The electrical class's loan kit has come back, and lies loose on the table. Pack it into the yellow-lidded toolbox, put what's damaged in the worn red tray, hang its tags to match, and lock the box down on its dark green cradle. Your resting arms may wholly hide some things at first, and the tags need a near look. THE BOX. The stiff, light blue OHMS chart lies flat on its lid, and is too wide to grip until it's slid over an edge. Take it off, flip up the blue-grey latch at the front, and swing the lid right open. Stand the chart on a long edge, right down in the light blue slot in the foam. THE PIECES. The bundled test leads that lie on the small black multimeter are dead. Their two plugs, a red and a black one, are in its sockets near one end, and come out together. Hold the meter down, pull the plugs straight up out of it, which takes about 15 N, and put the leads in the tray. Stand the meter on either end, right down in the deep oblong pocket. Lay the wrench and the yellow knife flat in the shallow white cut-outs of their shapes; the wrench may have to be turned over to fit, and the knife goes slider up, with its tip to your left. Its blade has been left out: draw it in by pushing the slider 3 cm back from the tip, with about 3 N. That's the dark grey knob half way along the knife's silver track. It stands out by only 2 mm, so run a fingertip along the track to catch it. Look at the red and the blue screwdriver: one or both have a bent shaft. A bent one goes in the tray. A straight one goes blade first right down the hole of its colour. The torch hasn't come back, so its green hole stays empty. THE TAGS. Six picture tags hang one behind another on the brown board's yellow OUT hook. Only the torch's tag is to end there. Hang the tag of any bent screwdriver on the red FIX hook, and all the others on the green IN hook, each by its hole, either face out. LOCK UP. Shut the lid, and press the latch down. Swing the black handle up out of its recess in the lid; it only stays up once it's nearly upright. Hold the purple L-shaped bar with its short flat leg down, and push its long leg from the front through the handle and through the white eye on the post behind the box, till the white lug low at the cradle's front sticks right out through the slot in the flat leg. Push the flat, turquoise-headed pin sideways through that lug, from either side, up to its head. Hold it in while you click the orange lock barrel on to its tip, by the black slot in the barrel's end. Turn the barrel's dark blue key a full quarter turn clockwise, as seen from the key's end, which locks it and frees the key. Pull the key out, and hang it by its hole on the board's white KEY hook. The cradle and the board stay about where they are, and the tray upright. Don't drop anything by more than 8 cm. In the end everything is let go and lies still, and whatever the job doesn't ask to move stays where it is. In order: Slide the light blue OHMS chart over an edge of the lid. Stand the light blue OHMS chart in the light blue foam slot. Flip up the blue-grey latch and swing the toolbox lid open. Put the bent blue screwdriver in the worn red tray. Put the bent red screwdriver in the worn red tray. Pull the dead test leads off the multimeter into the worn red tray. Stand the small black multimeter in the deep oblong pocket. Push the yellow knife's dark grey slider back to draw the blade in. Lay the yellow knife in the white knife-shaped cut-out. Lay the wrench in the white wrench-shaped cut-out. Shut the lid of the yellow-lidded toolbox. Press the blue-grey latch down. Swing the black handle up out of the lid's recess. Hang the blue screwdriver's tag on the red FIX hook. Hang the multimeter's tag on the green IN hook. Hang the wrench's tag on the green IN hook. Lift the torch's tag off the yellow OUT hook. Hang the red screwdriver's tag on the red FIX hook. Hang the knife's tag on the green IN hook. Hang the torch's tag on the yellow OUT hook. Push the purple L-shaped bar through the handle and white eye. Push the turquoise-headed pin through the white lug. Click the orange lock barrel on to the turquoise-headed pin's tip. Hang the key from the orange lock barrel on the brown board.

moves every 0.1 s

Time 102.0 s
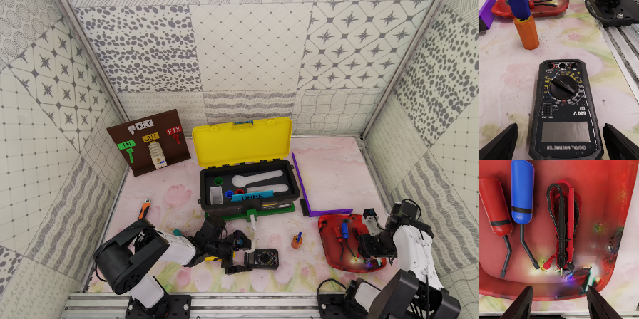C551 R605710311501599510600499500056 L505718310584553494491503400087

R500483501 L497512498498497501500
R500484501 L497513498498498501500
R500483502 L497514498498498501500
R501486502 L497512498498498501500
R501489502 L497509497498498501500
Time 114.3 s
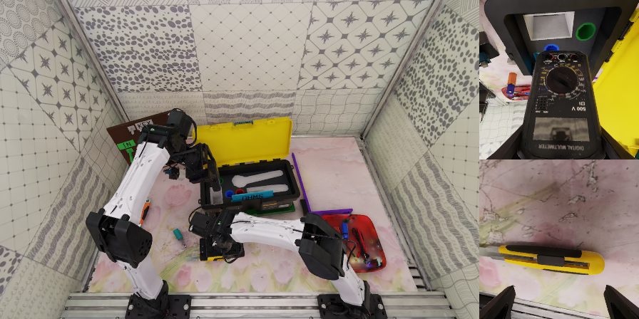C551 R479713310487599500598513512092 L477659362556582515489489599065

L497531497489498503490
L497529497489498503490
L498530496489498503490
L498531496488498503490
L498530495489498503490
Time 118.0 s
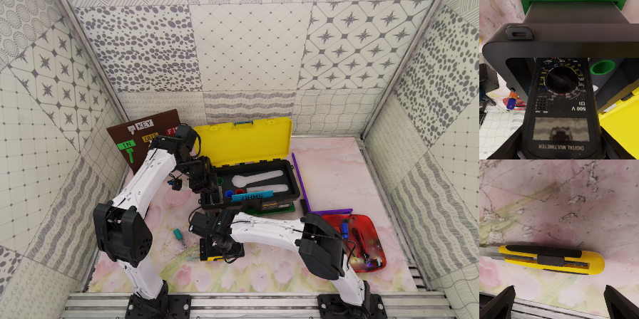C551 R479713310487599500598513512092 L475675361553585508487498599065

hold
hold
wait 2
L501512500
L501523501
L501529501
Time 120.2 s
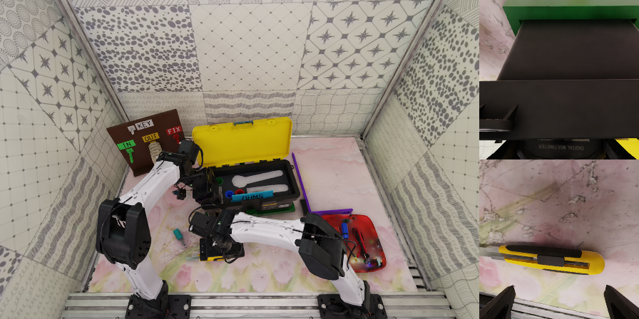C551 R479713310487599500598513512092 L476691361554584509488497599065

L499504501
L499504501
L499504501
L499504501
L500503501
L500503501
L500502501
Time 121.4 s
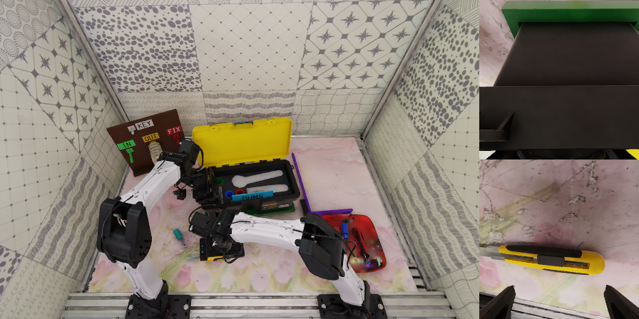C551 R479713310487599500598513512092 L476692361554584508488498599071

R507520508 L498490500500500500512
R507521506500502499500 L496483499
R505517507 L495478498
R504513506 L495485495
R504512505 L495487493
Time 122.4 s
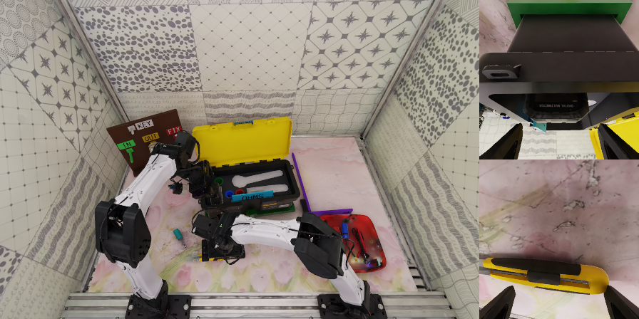C551 R480719311486599501598514511092 L474683362553584509487497599077

R506513503 L496487494
R506512503 L497490494
R505511503 L498493494
R505511503 L499495494
R505511503 L499495495
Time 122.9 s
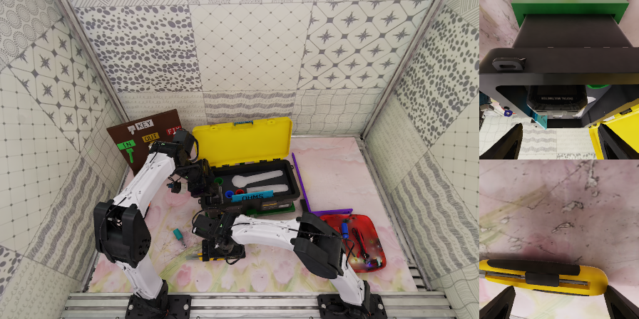C551 R480719311486599501599514511092 L473681362553584509487498599077

R505511503 L499495495
R504510502 L499495496
R503505501 L499495496
L500495497
R502500500 L501495498
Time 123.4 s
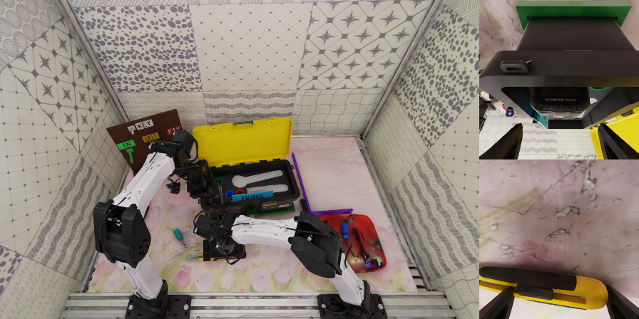C551 R481722312487599501599513510092 L473681361553585508488499599077

R502500500 L501495499
R503500500 L501496499
R503500500 L501498500
R503500500
R502500499
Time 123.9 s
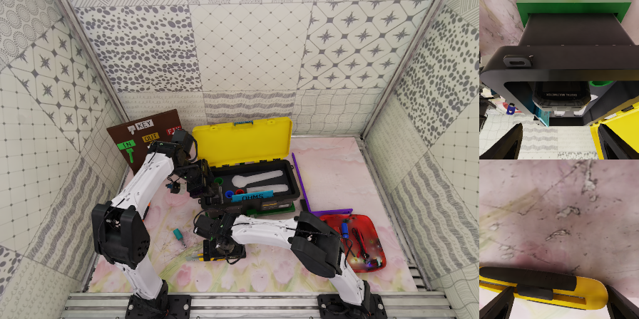C551 R481722312487599501599513510092 L473680361554584508488498599077

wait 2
R500500500500501500494
R499501500500501500494
R501501500500501500490
R503501500500501499493
R505501500500501499490
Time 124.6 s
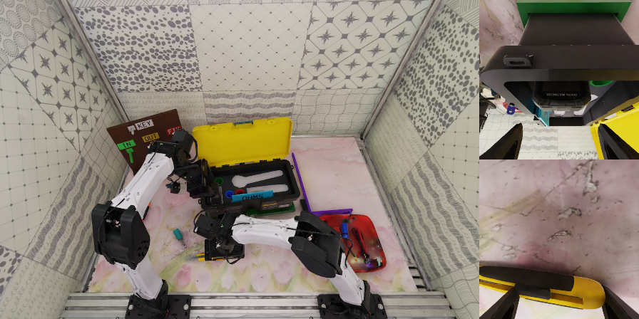C551 R480722312486599501598514510081 L473680361554584508488498599077

R506501499500501499493
R508501500500501499487
R509501500500501498490
R510502500500500498486
R510502500500500498490
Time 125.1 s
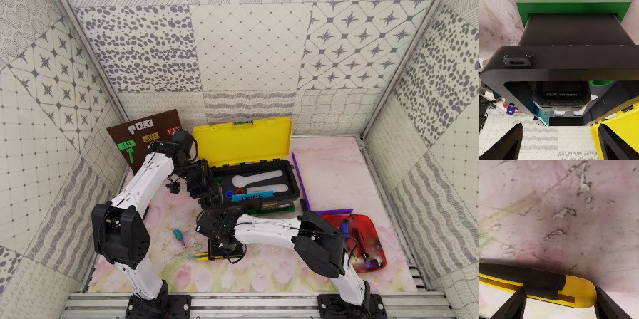C551 R481721312484599501598516509065 L473680361554584508488498599077

R511503500500500497486
R512503499500500497490
R513504499500500496487
R514504499500500496491
R513505499500500495493
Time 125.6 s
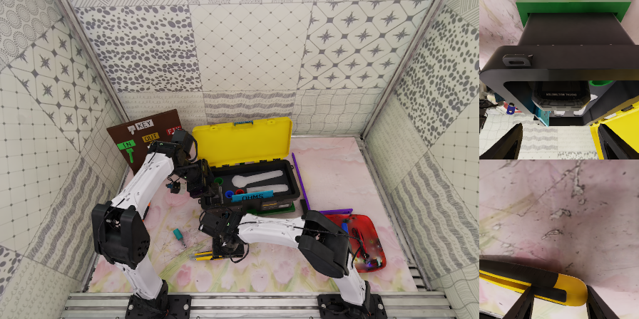C551 R482721313482598501598518509052 L473680361554584508488498599077

R512506498500500495500
R512505498500500494500
R512505498500500494500
R512505498500500494506
R512505498500500494500
R512505498500500494500
R512505498500500494500
R512505498500500494500
R511505498500500494500
R505495496500500497514 L492500498502504503470
R499484494500500501507 L485499496505508506470
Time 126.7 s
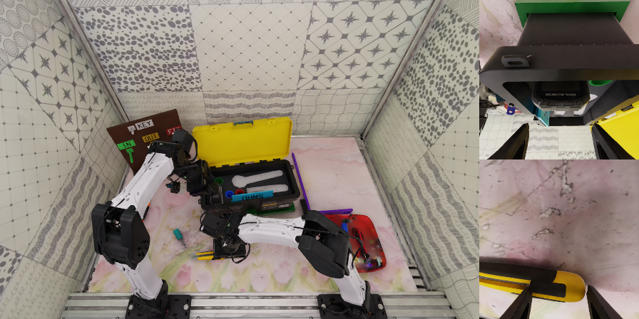C551 R485721312486599501599514509059 L472680361553584509489497599056

R493472488500500504500 L475498494508514510484
R488461483500500506500 L468497492510518513500
R485462485503482508500 L464495489511521514500
R478464492506463511500 L463494487512522515500
R471467501509448515500 L463494486512523516500
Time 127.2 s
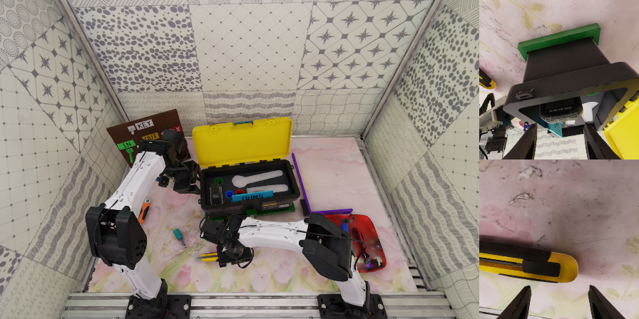C551 R491719307496600499596504527059 L462680360544589509510485598048

R468469504510440516500 L463493486513523516500
R466469504510436517500 L462495486512524517500
R465469504510433518500 L461497486512524517500
R464469504510432518500 L462501485511524517500
R464470504510431518500 L462504484510524517500
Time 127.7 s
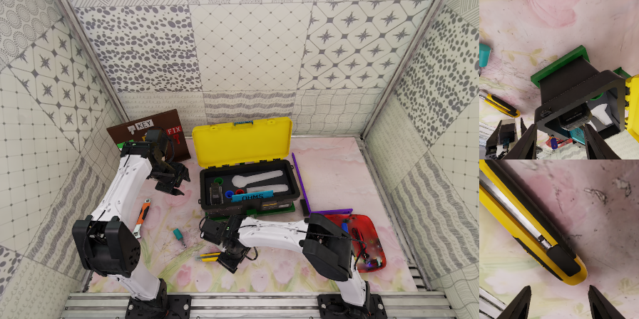C551 R492719307496600499551502586059 L449677357533593515537472589048

R463469506509445519491 L463507485510524518500
R462468508507459521491 L463508487510524518500
R461467510505469522495 L463510490511524518500
R459466511504474524500 L462511493512524517500
R459466512503477525500 L462514494513525517500
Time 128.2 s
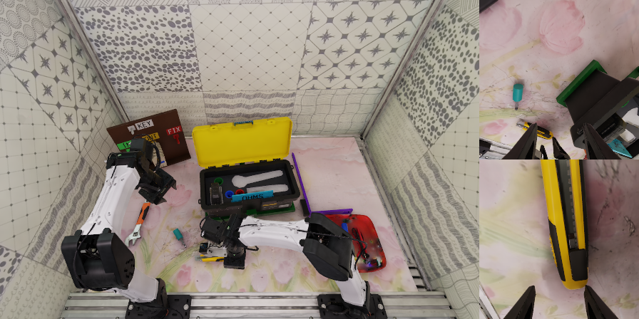C551 R493719309495600500506501600051 L435680351521596519563472573048

R458466513503480525500 L463516495514525517500
R459467509502485524500 L464518496514525518500
R460468505501490522500 L464519499515525518500
R461469502501494521500 L464520501515525518500
R462469502500497521500 L463522502515525518500
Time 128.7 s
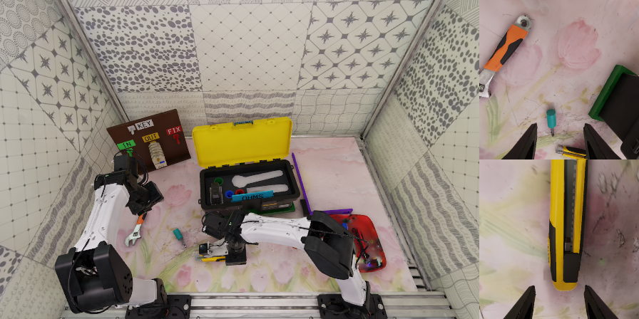C551 R492718311492600499493500600051 L422689347512595528583475550048

R462469503500498521500 L464522503516526518500
R462469502500498521500 L464522503516526518500
R465471503501499519500 L464521504516526518500
R471478503501499515500 L467519506516526518500
R480488502500500510500 L478511508514521514500
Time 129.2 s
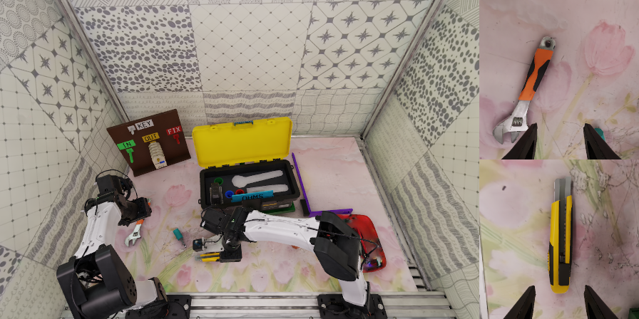C551 R484711311477597499491498600051 L408701344505593538596485525048

R489497501500500505500 L482508509513520513500
R496502500 L483505509513518511500
R499502500 L483507506512516510500
R501503500 L486508504510514509500
R502503500 L490507505509513508500
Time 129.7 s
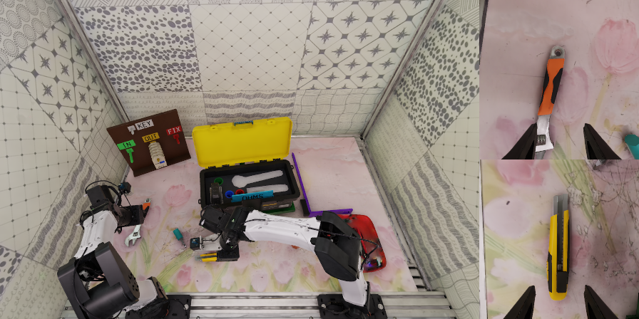C551 R482710311473596499491498600051 L401705344503589546599493508048

R502503500 L492506505507511507500
R502503500 L492505505506509506500
R502503500 L493506504505508505500
R503503500 L494509502505508504500
R502503500 L495510501504508503500
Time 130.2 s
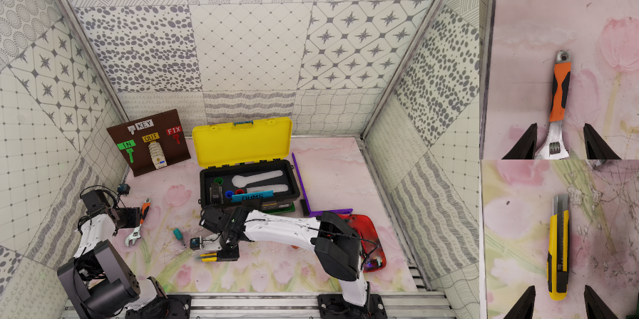C551 R482710311473596499491498600051 L398706344502586551600498500048

R502503500 L497508502504506503500
R502503500 L499505503503505502500
R502503500 L501503503503504501500
R502503500 L501503502502503501500
R502503500 L501503502
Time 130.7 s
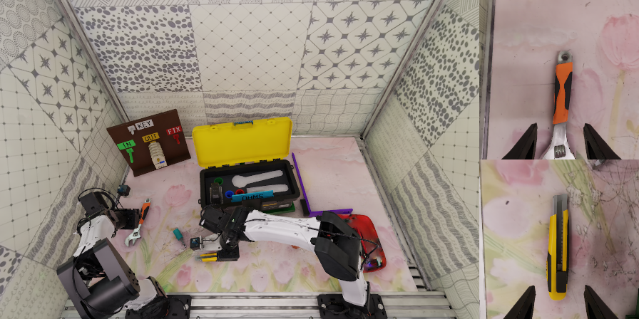C551 R482710312473596500491498600051 L397707344502585553600500496048

R502503500 L502504501
R502503500 L502503501
R502503499 L502503500
R502502499
R502502499
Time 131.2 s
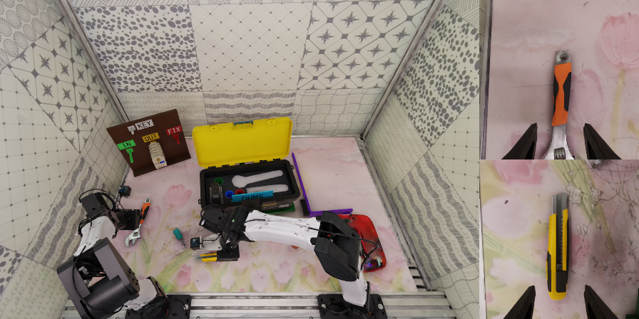C551 R482710312473596500491498600051 L397708344502584554600501495048

R501502500
R501502499
R501502499
R501502500
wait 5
R502509499
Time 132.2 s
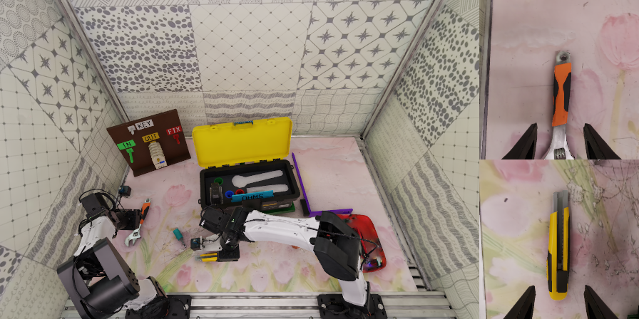C551 R482711311474597499491498600051 L397708344502584554600501494048

R503517499
R503519499
R498516501
R494512503501500503500
R494511504501500503500
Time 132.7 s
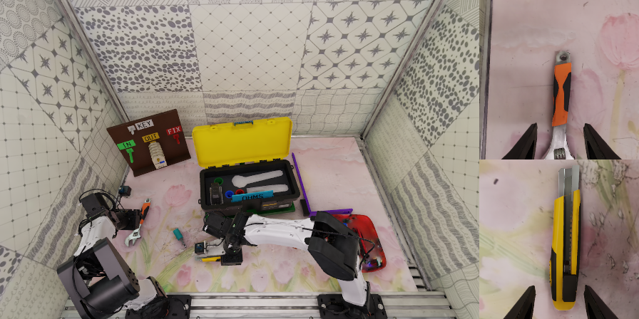C551 R485718310477597498491500600051 L397708344502584554600501494048

R494509503501500503500
R495508503
R495507504501500503500
R494508503501500503500
R495509503
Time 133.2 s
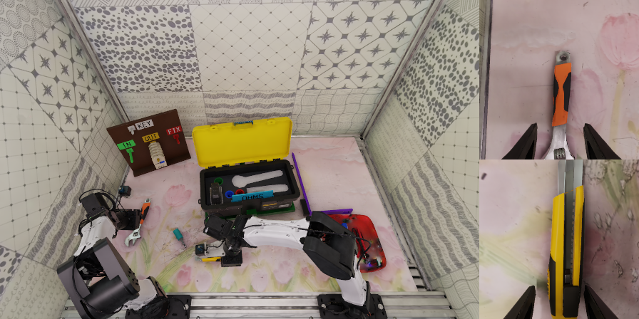C551 R485722310477597498491500600051 L397708344502584554600501494048

R495506503
R495503503
R495500503
R496499503
R497499503
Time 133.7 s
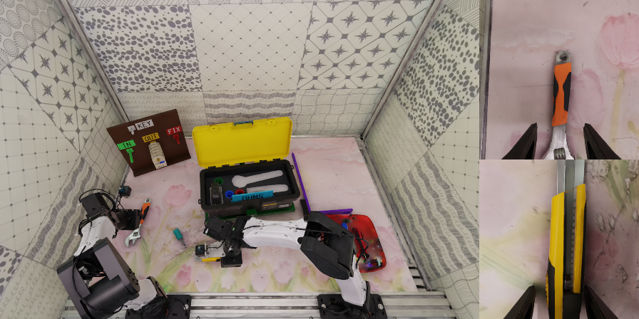C551 R484724310476597499491499600051 L397708344502584554600501494048

R497499503
R497499502
R498499502
hold
hold
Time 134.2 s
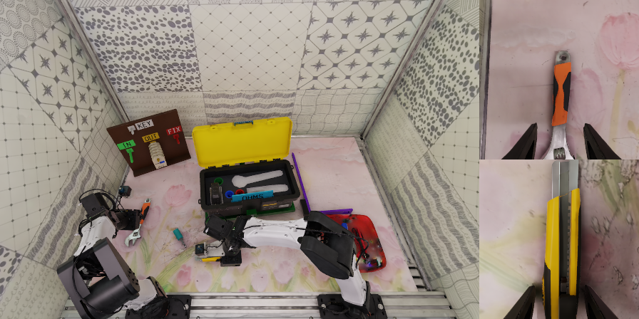C551 R484723311475597499492498600051 L397708344502584554600501494048

hold
hold
hold
R500499499500500500460
R500499499500500500460
R500499499500500500468
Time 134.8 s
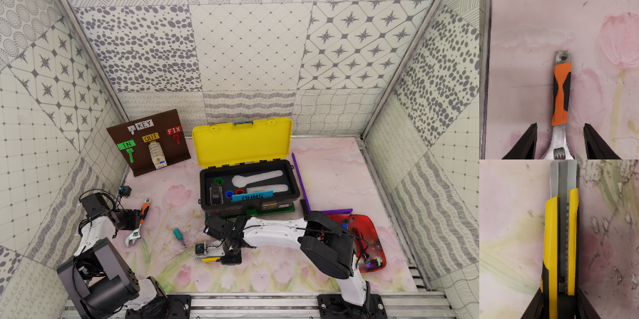C551 R484724311475597499492498600030 L397708344502584554600501494048

R500499499500500500472
R500499499500500500472
R500499499500500500472
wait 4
R500488500
R500476500
R504455503
R505436508
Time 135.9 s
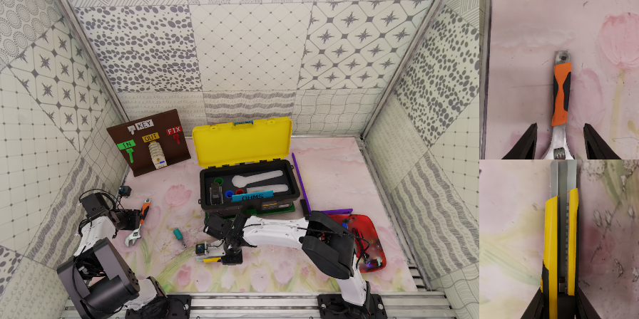C551 R485720311478597498492500600030 L397708344502584554600501494048

R509423517501500503490
R516420524502499504490
R525426526
R530433524
R531439523500497499490
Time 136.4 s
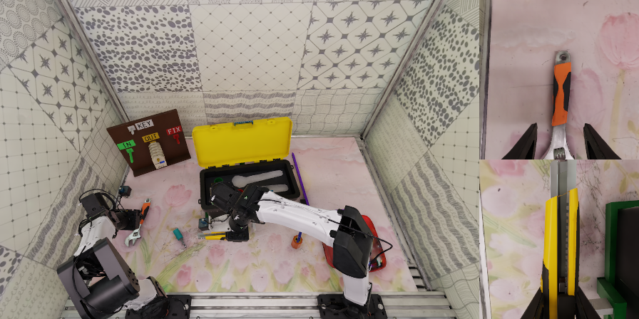C551 R490694322474597501495497600030 L397708344502584554600501494048

R532443523500496499490
R534453523500496500490
R534461524500495500490
R528471517500495500490
R526478519500495501490
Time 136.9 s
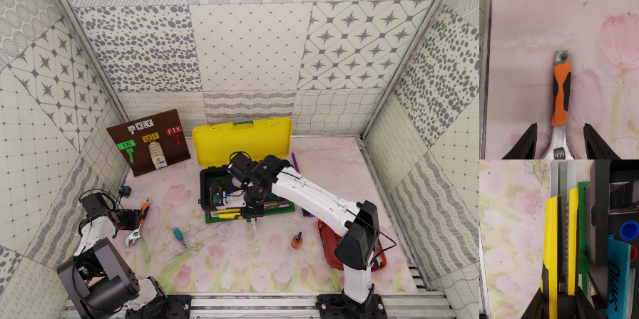C551 R502681334476597501495497600030 L397708344502584554600501494048

R526483522501495502490
R524486522501495502490
R525490528502496502490
R524492529502495503490
R523497529501495502490
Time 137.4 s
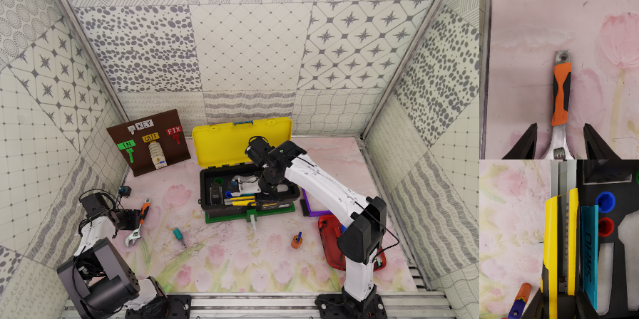C551 R514679345475597502494496600030 L397708344502584554600501494048

R524500532501495502490
R523503532501495501490
R523504532500495501490
R524503532500495502490
R524503532501495502490
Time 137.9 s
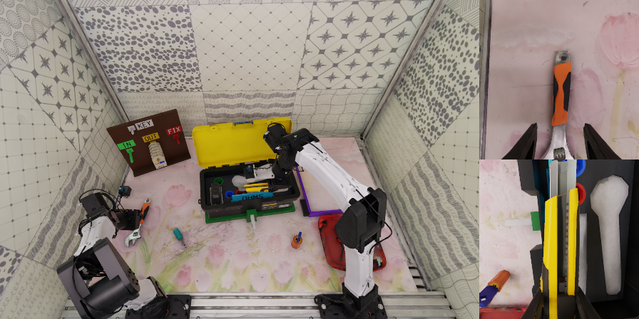C551 R525681359475597503494495600030 L397708344502584554600501494048

R523504529501495502490
R517509522500495501490
R510513516499495501490
R505515511498495501490
R501511508499496502490
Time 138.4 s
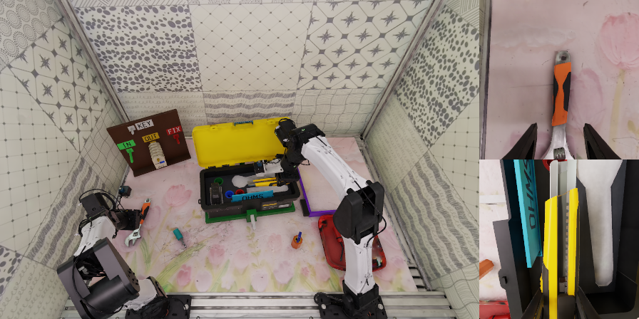C551 R532686366476597501491497600030 L397708344502584554600501494048

R500510505499497502490
R498510503
R498512501
R498512501
R498510502499498501490
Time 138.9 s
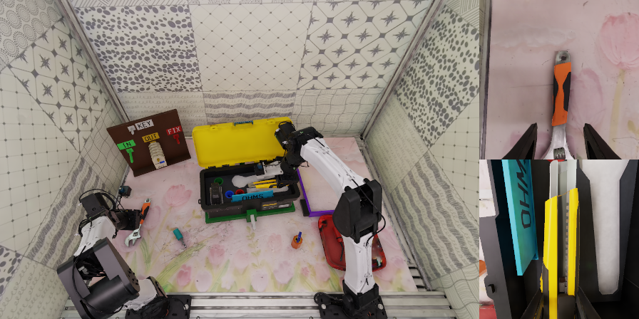C551 R533690367476597500490497599030 L397708344502584554600501494048

R498508503
R497508503
R498509502
R498508501
R498505501
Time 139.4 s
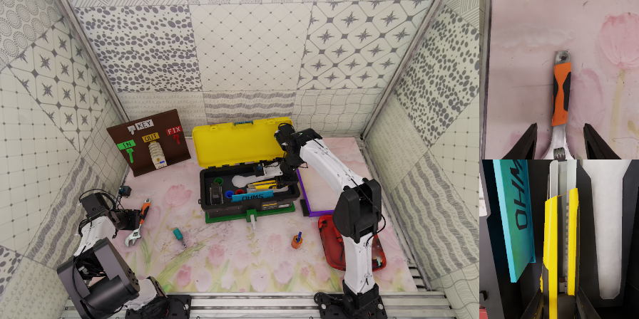C551 R533692368476597500489497599030 L397708344502584554600501494048

R498504501
R499504500
R499504500
R499504500
R499503500
hold
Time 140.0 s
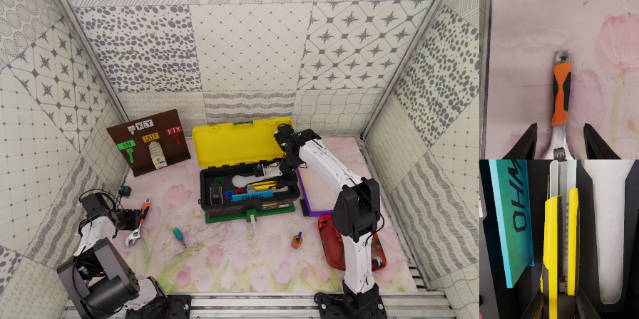C551 R532693368475597499488498599030 L397708344502584554600501494048

hold
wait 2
R500503500
R500507499
R500506499
R500506500500501500490
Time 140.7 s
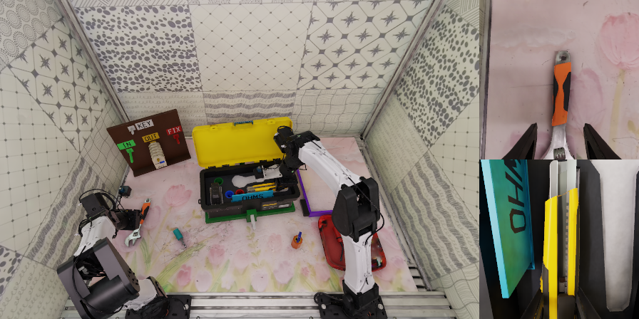C551 R532695367475597498488499599030 L397708344502584554600501494048

R499504501
R499505500
R499506500
R499505501
R499505501
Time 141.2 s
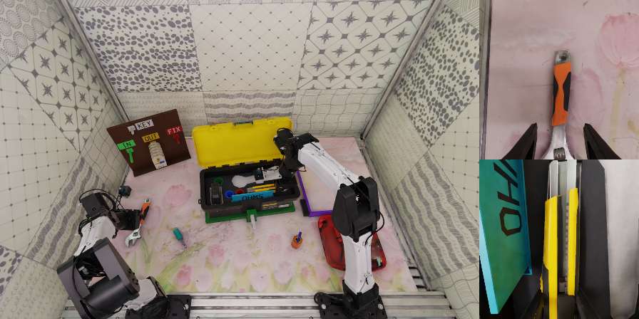C551 R532698367475597498488499599030 L397708344502584554600501494048

R499504499
R499504499
R499504499
R499504499
R500504499
R499504499
R499504499
R499504499
R500502499500501499514 L499512499500503500500
R500500499500501499506 L499524499500506500500
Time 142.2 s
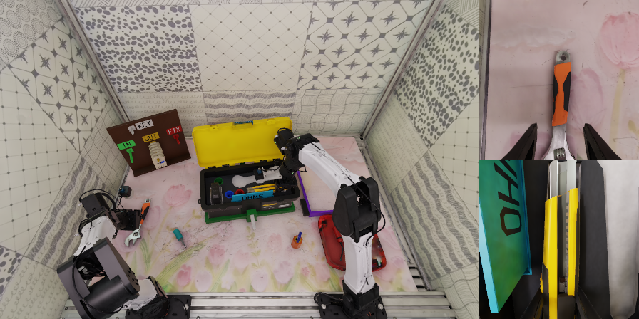C551 R532698368474597499489498599034 L397709344503585553600501494048

R499492499500501499505 L499533498500507499500
R500484497 L499534500501507499500
R500483497 L499519504503506501500
R500480497 L498512507505505502500
R502482495498501498500 L498508508505503502500
